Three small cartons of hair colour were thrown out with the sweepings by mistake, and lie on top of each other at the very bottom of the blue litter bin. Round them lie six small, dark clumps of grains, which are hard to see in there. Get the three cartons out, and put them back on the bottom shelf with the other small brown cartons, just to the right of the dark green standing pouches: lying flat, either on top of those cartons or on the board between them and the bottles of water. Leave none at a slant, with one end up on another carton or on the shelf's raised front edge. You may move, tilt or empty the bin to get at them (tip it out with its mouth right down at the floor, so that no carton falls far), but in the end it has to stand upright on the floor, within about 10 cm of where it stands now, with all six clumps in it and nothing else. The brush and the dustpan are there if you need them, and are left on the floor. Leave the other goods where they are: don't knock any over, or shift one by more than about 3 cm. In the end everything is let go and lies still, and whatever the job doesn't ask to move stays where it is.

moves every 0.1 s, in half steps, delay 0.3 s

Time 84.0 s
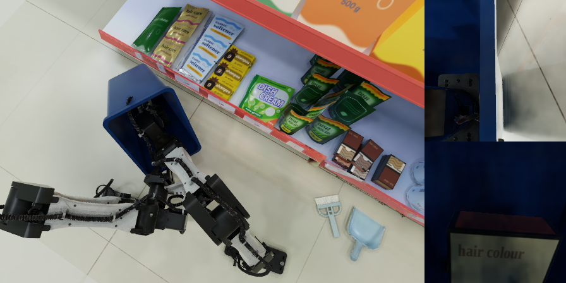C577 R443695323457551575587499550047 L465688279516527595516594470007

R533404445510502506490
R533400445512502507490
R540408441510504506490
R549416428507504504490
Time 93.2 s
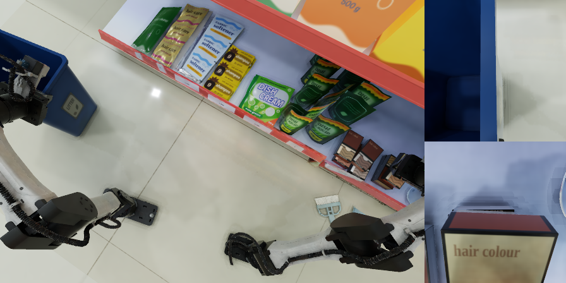C577 R639676268513597519584500446046 L392648315507581559588522459007

R497498497 L527500513508510485495
L527500513508510485495
L527500513506510486495
L526498511507510488495
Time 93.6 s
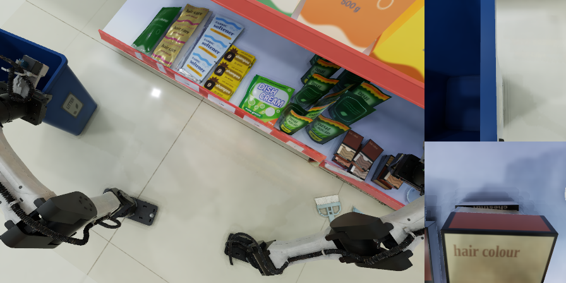C577 R638676267511598518584500446046 L392648315508580559588522458007

L522498506505508488495
L522496504506506490495
L519496503504506491495
L517496502504504493495
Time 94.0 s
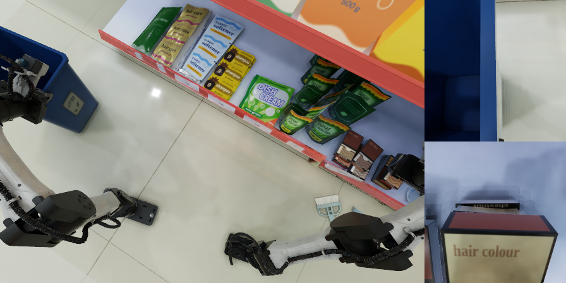C577 R637676267511598517584500446046 L392648316510580560588521457007

L512494499503502495495
L510494499
L510494497
L510494499
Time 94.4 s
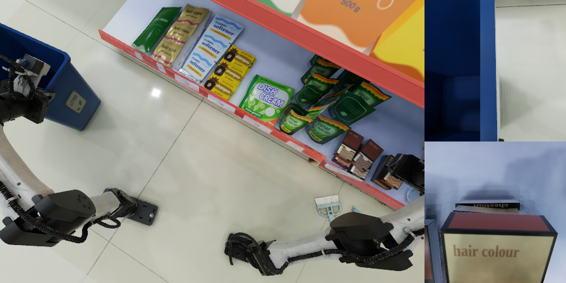C577 R637676267511598517584500446046 L393648317513579560588519456007

L508494500
R502496499 L508494500
R500496500 L508494500
R500496500 L506494500
R502496499 L506494500
R502494501 L504494501
R500494500 L504494499
R500494500 L502494499
R500494500 L500494500
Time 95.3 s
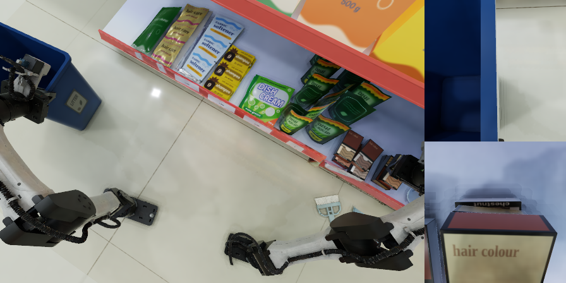C577 R637677267510598517584501446046 L394648317514578561588519455007

R500496500 L500496500
L498496499
L498496499
L496496499
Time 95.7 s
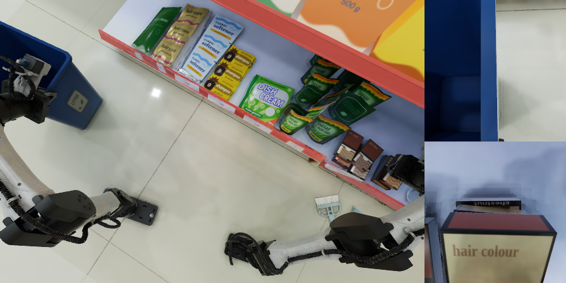C577 R637677267511598517584500446046 L395648317516578561588518455007

L496496499
R500498500502500499522 L496496499501498502540
R500498500500500500522 L496496499501498502540
R501500502500500500519 L495498497499498504527
L488502495496498507500
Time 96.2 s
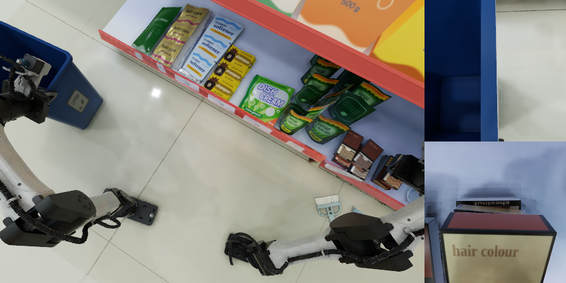C577 R637676267511598517584500446047 L395648317516577561588517455019

L486504495496496507500
L484506496496496507500
L485504498496496507500
R498492494505500496500 L487496497498498507500
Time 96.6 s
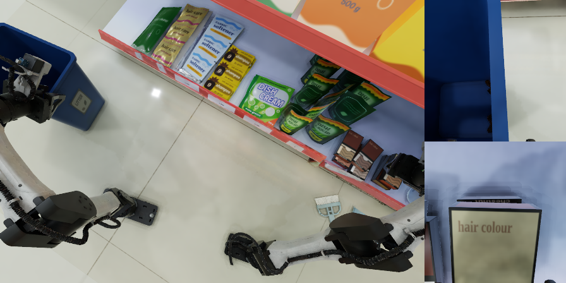C577 R637676267511598517584500446066 L397647317519576562588516454046

R495486489509500495500 L489486497
R482468472518500489500 L493464498504500501500
R479446462530500479500 L497450497508502498500
R478430450538500473500 L499438496512504492500
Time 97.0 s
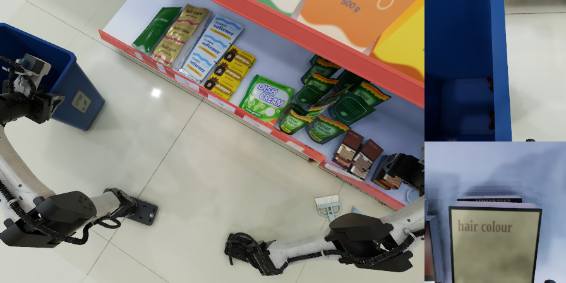C577 R635676266510598517584501446066 L396646317516577562588517455046

R484418450543498467500 L499434498513506486500
R495436468538496471500 L501450502512508484500
R500458485531494477500 L505466503508508483500
R509486504521492486500 L507490502504508484500
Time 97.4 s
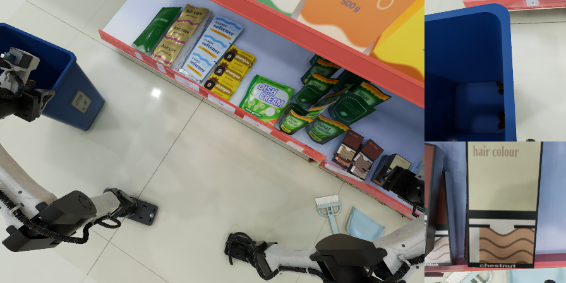C577 R627667255518594528582501443066 L395634316514572568588523458046

R513502511515492494500 L504500505501508487500
R516504514511494495500 L502508508501506489500
R515504510509496495500 L498510509500506492500
R513506509507496496500 L496510509500504494500
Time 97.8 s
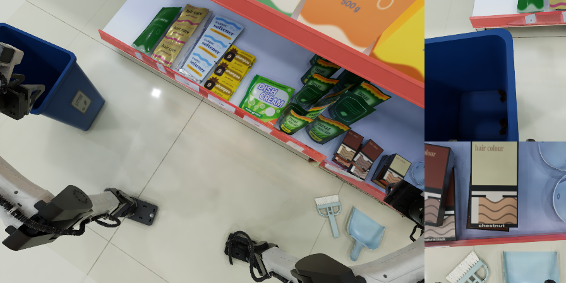C577 R626661252525590537583500444066 L396629315517569570588521457046

R513508509505496496500 L496510509500504494500
R510506508505498496500 L496508507500504494500
R508504506 L497506505
R505504503
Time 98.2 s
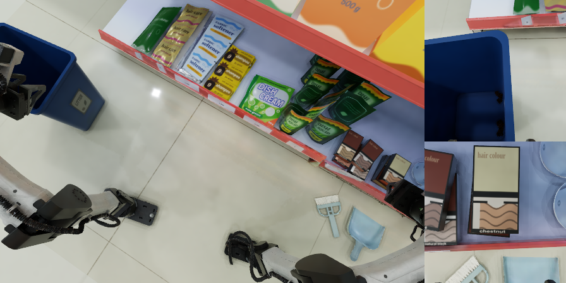C577 R626661253525588539584501445066 L396629315520569570588519456046

hold
hold
hold
hold
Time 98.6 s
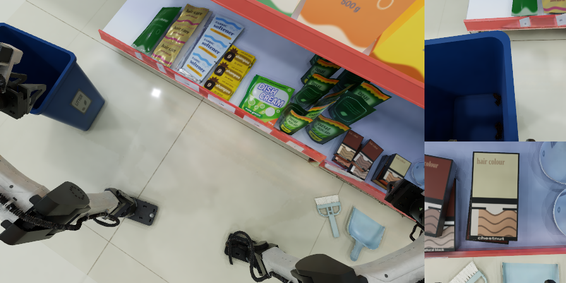C577 R628662254526587541584500446066 L395630316522569569587518455046

hold
hold
hold
hold
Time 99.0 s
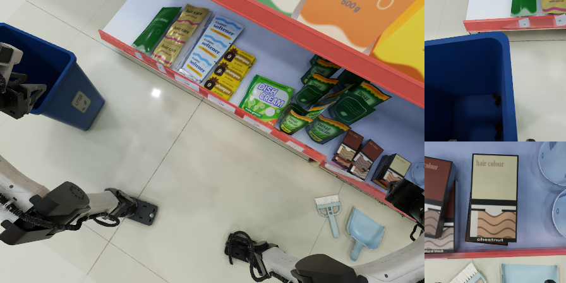C577 R628662254526587541584500446066 L395630316522569569587517455046

hold
hold
hold
hold
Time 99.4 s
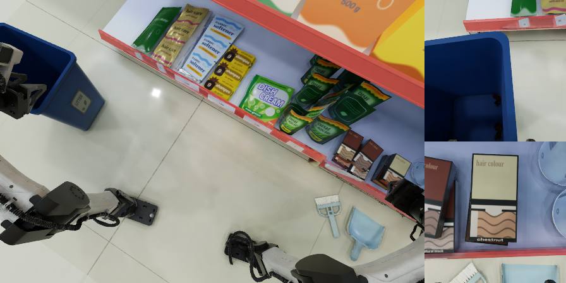C577 R628662254526587541584500446066 L395630316522569569587517455046

hold
hold
hold
hold
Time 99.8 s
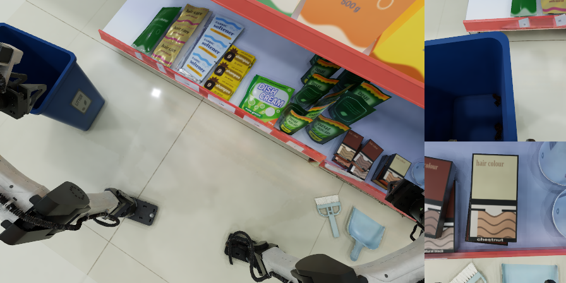C577 R628662254526587541584500446066 L395630316522569569587517455046

done
